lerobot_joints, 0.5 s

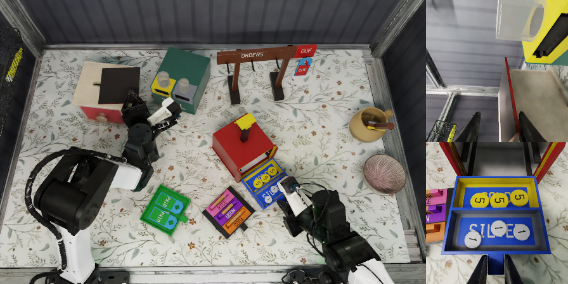R joints 18 38 9 -16 -10 -12, 202 -200 56, 59 41 -70, 57 -82 1, 16. L joints -25 119 46 71 -41 83, 480 209 129, 96 28 -4, -1 -9 -100, 40. Camera 1 2 928, 40 -1 -92, -1 -100 1
{"right_j1.pos": 17.8, "right_j2.pos": 38.3, "right_j3.pos": 9.5, "right_j4.pos": -16.0, "right_j5.pos": -10.4, "right_j6.pos": -11.5, "right_grip.pos": 17, "left_j1.pos": -24.6, "left_j2.pos": 118.6, "left_j3.pos": 45.5, "left_j4.pos": 70.5, "left_j5.pos": -40.8, "left_j6.pos": 83.4, "left_grip.pos": 44}

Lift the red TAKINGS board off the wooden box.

{"right_j1.pos": 18.3, "right_j2.pos": 38.1, "right_j3.pos": 9.6, "right_j4.pos": -16.1, "right_j5.pos": -8.9, "right_j6.pos": -10.0, "right_grip.pos": 0, "left_j1.pos": -24.2, "left_j2.pos": 120.9, "left_j3.pos": 47.7, "left_j4.pos": 69.9, "left_j5.pos": -40.3, "left_j6.pos": 84.2, "left_grip.pos": 44}
